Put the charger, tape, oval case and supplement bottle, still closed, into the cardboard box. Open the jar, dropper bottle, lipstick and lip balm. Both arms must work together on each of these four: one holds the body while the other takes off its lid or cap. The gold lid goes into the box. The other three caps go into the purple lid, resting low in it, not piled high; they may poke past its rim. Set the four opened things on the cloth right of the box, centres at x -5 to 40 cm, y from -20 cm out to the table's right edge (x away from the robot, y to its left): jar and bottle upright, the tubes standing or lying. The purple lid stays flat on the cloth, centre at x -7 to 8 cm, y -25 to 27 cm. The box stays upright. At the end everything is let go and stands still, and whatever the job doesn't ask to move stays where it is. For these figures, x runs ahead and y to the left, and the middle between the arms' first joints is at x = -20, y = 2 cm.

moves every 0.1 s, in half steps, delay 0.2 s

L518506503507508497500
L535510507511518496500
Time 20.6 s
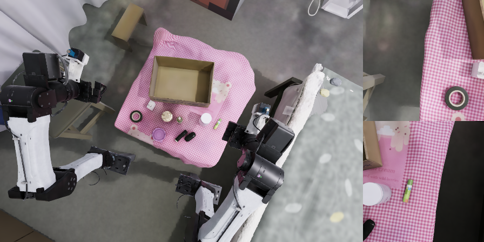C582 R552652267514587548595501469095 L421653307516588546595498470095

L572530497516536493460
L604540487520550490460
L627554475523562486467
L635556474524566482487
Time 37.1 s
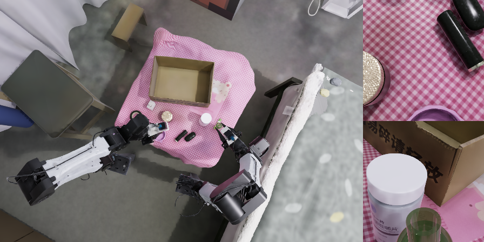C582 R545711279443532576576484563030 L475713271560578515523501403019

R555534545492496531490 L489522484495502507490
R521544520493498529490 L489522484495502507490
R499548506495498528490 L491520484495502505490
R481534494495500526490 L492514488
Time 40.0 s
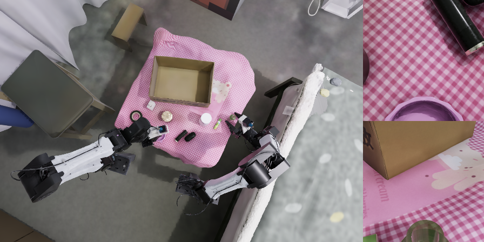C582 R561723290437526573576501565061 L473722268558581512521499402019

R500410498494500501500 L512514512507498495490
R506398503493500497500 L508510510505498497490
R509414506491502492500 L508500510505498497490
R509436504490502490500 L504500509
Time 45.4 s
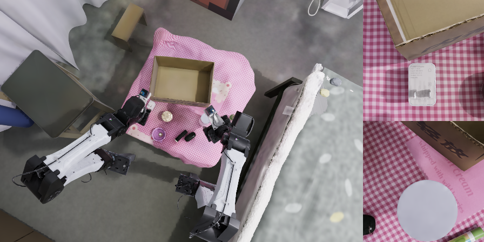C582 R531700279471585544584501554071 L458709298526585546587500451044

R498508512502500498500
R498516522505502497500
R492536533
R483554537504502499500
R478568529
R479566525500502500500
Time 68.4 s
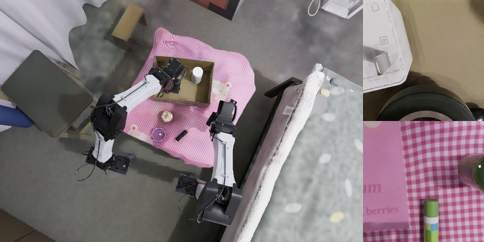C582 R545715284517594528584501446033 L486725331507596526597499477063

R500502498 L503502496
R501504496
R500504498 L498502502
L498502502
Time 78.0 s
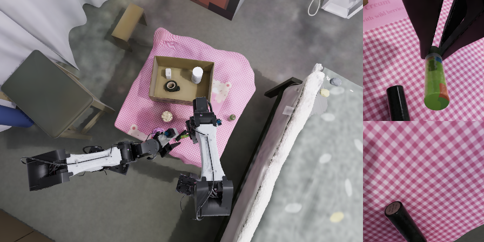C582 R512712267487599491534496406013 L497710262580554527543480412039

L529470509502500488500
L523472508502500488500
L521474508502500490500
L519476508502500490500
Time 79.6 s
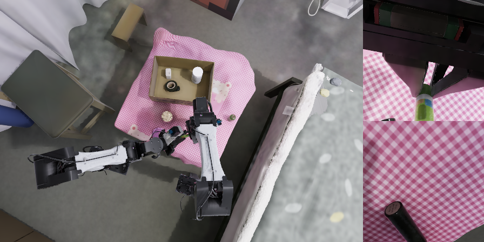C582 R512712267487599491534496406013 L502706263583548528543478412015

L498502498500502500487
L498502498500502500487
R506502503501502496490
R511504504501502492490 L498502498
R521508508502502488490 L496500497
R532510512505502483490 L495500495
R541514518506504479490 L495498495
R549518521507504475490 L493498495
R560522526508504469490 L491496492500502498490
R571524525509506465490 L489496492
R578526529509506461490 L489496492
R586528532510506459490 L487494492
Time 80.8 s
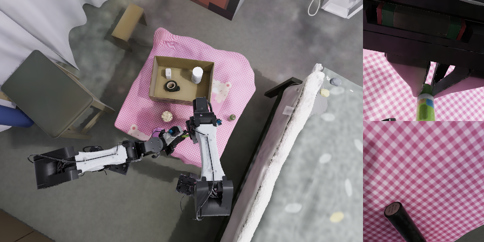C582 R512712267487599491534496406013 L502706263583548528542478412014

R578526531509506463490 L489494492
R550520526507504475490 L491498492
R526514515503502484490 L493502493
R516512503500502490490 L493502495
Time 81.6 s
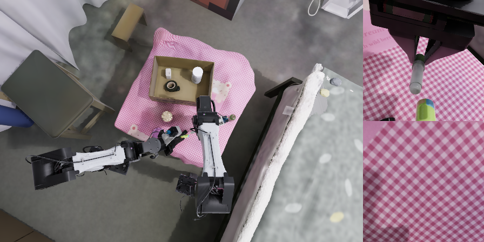C582 R523715273504600497530496405013 L501705263584546528541478412014

R505506497 L494506499
R504504499 L498504500
R502502498
hold
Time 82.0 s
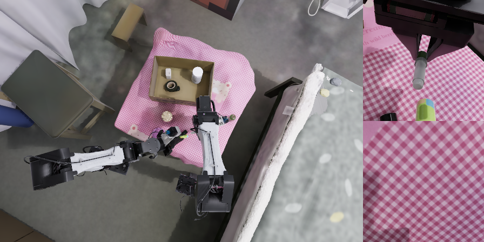C582 R523716272506600496530495405013 L500705263584547528542478412014

hold
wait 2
R515500495505488493490 L490514490502514513490
R532502492513478486490 L477528481505528527490
R559500466521462475490 L454528483510546547490
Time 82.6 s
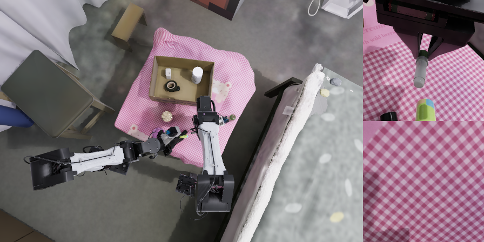C582 R524716272506600496530494405013 L500706263584548527541478412014

R578490452528450469490 L438520493512556557490
R589488439533448465490 L430504505515564564490
R593492440533448463490 L420506503515568572490
R577510457530458469490 L408514501514572580490
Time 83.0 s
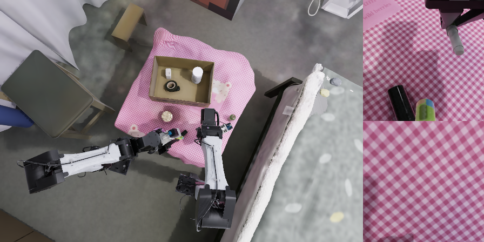C582 R532719262515599503541496409013 L494708263576562516528490405014

R560524475525468474490 L400520502512572586490
R535534498517478483490 L394524502510570589490
R518536514514486490490 L389522504509568591490
R508524522511490494490 L393516508510564587490
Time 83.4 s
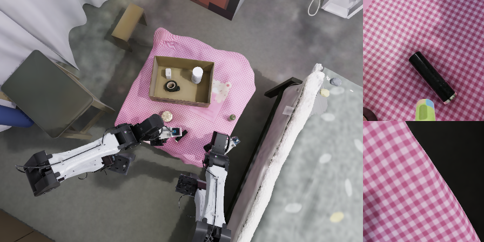C582 R543724248526595515553499415013 L486705268555584505499506400014

R505514519509492496490 L395510517510562585490
R505502519507494495490 L412516516509550571490
R503498515505494497490 L426524515505538560490
R502498511502494498490 L444528506501522541490
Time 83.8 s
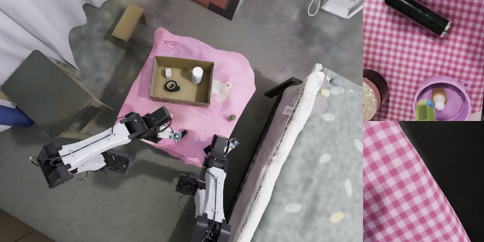C582 R544729248527595517555500416013 L476706270521598500466508406014

R500498510502494498490 L463528501497512528490
R500498510502494498490 L478518500497504516490
R500498510502494498490 L482512497498502512490
R500498508502494498490 L482510497496500511490
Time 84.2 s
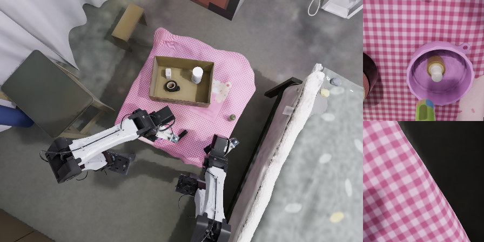C582 R544729248528594518555500417013 L471709272504600502454503411014

R498498510502494498490 L482510497496500509490
R499498508502494498490 L482510497496498509490
R499498508 L485510495496498509490
R501498506 L485510495494498509490
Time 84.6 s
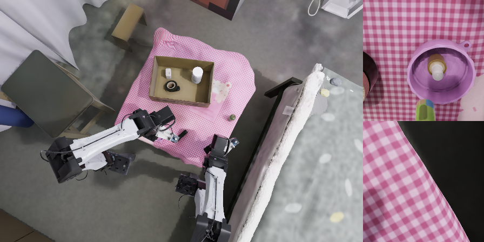C582 R544729248528594518555499417013 L471709272504600502453504412014

R499498506 L485508495494498509490
R499498504 L489504496497500506490
L494500497
hold
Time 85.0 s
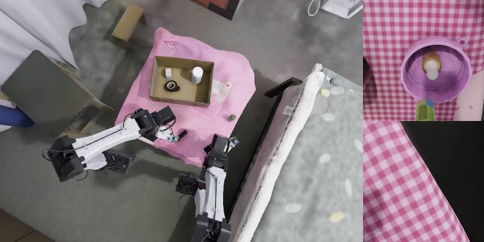C582 R544729249528594519557499418013 L469711272500600501453501412014

hold
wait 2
R498500502502500500518 L503504505500504498490
R498500502502500500518 L507510507503508494490
R500500502502500500515 L508522510503510494490
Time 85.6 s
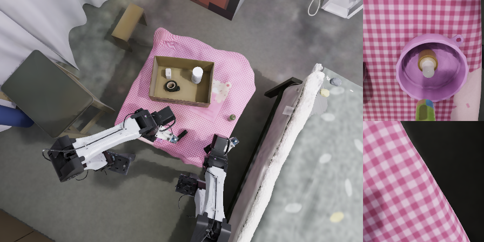C582 R544729249528594519557500418014 L469711271499600500453500412014

L510534512503512493490
R498492498500500502500 L512540512503508493490
R495486493497498504500 L512546512503504494490
R486468497499488506500 L513544508
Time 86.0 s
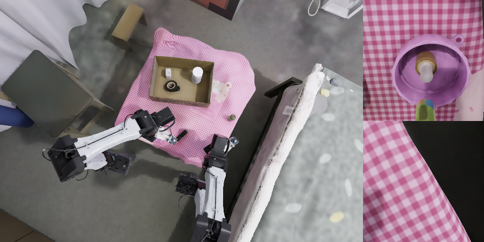C582 R544729249528594519557500418029 L468714272499600500449500414014

R479450504503476507500 L513538508503500496490
R461438521517452509500 L511528508
R445436530524434511500 L509520506501500496490
R429444533530418512500 L507512505
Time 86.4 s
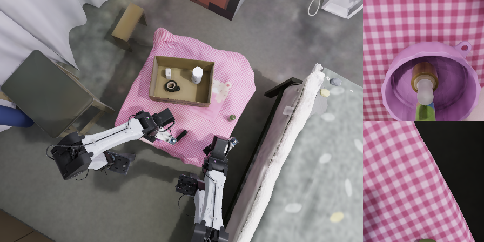C582 R542725249525594524562503422029 L468721272499600500448499414014

R420450534535410511500 L507506505
R425456531535412511500 L507504505
R429464523533418510500 L506504503
R448476517525438509500 L506504503
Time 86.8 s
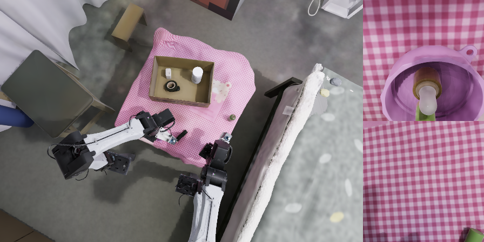C582 R534715255509587548586517451029 L468722272499600500448500414014

R459484511517454507500 L506504503
R477492506509474504540 L506504503
R487494504506488503540 L504502501
R493496503504494503530
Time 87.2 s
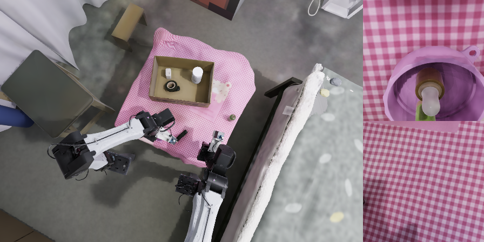C582 R528711257492581558595524479038 L468722272500600500448500414014

R496498501502498502509
R496498501502498502505
hold
hold
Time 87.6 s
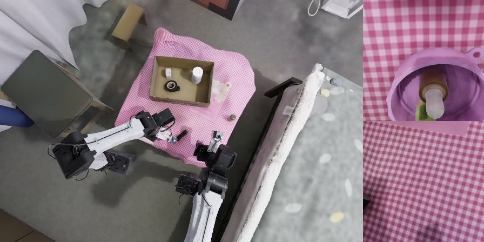C582 R527710257491580559595524482077 L468723273500600501448501414014

hold
hold
hold
hold
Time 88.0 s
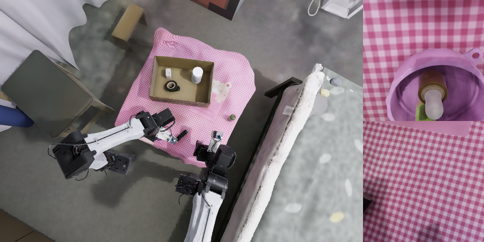C582 R526710257490580559595525483077 L469723272500600500448500414014

hold
hold
L500500500500500502514
L500500500500500502511
L500500500500500502509
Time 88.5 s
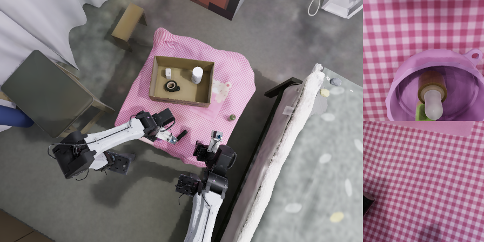C582 R526710257489580559595525483077 L469723272500600500448500414014

hold
hold
hold
L498490498
L496482497500500502500
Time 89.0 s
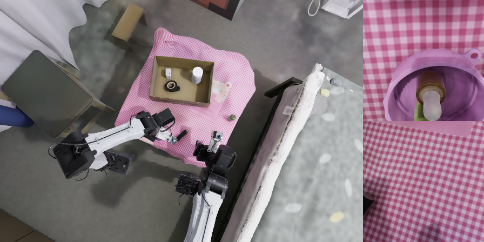C582 R526710257489580559595525483077 L468723272500600500448500414025

L503462496497500495500
L511442496496498489500
L527432499492492466500
L538430501490486447500
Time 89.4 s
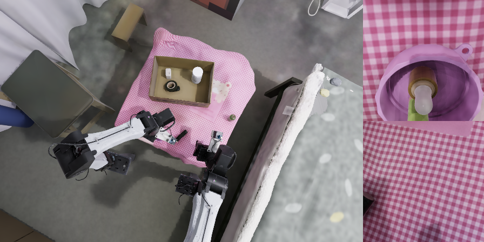C582 R526710257489580559595525483077 L468722271498600498448497414025

L535442511485478428500
L532458516481476419500
L524468535477472416500
L529464554478472412500
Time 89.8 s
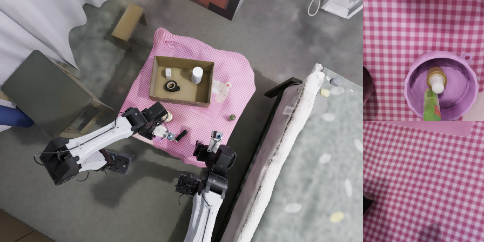C582 R526710257489580559595525483077 L470713273521597493458503410025

L533462575483472415500
L530460587486472422500
L529468575491480439500
L522482557492484456500
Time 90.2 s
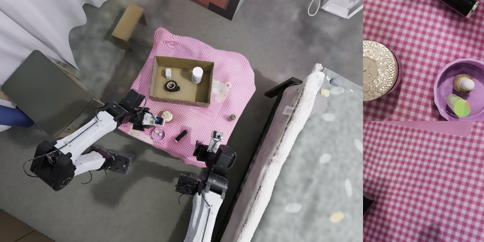C582 R526710257489580559595525483077 L468712282555583490480501402025

L517488528495494473500
L512490512499498484500
L509490506502500490540
L507492503501500492540
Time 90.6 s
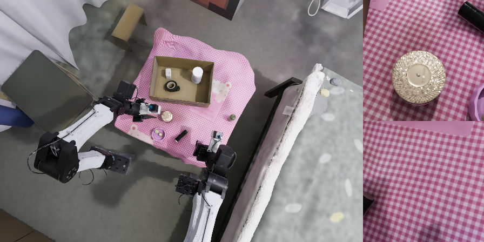C582 R526710257489580559595525483077 L469711290569572492490499401025

L507492503501500492530
L507492503501500492510
L507492505503500493505
L507492505503500493500
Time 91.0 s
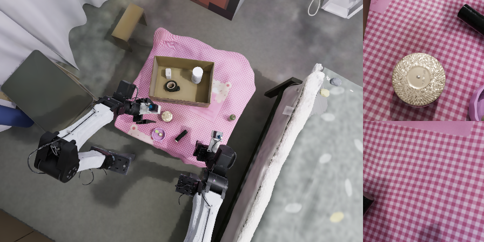C582 R526710257489580559595525483077 L470711290570571491489498401070

L506494503501498494500
L502496500
hold
hold
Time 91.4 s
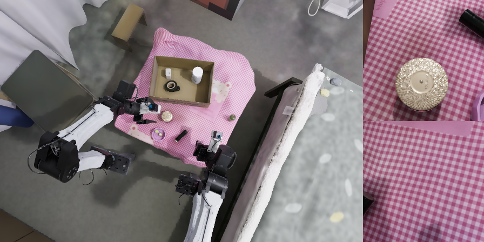C582 R526710257489580559595525483077 L470710291572569492489499401073

hold
hold
L513502508504498499500
L525508517509496498500
